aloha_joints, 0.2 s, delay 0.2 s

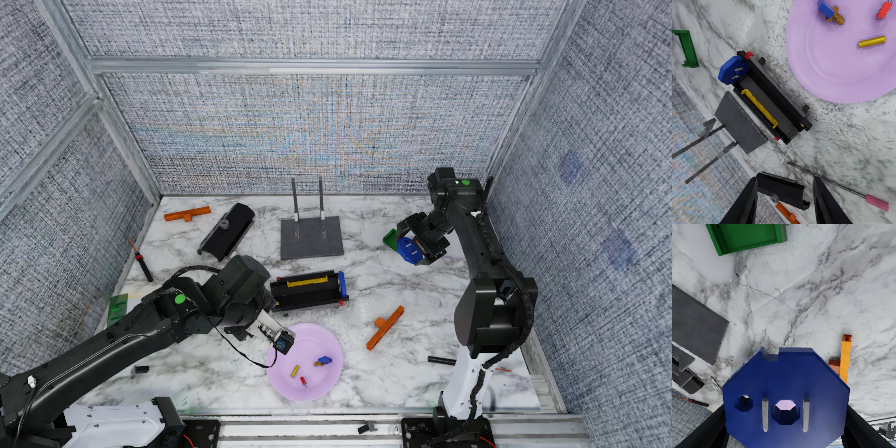R joints 1 108 107 -81 -17 55, 381 -249 187, 13 30 -95, -78 -56 -28, 75. L joints -51 71 69 -59 -8 83, 206 90 213, 43 -30 -85, -63 57 -52, 38. Camera -126 -51 887, 65 -1 -76, -1 -100 1
[-0.882, 1.233, 1.211, -1.028, -0.136, 1.443, 0.41, 0.023, 1.893, 1.864, -1.406, -0.300, 0.962, 0.79]

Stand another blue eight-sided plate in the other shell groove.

[-1.053, 1.321, 1.124, -0.732, -0.284, 1.520, 0.40, 0.281, 1.804, 1.701, -1.375, -0.598, 1.309, 0.35]
